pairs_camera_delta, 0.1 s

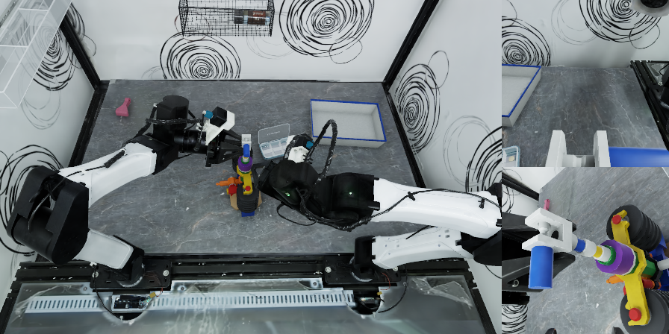R 22 10 702, -53 -33 78, 69 38 62, 35. L -20 -51 752, 98 9 20, 3 85 -53, 26. Camera 860, 3 -53 -85

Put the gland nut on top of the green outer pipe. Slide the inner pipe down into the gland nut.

R: position x=+0 y=+0 z=+0 rotation rx=+0.1 ry=+0.0 rz=+0.1 grip=-1 | L: position x=-1 y=+7 z=+13 rotation rx=-0.5 ry=+0.0 rz=-0.2 grip=-12
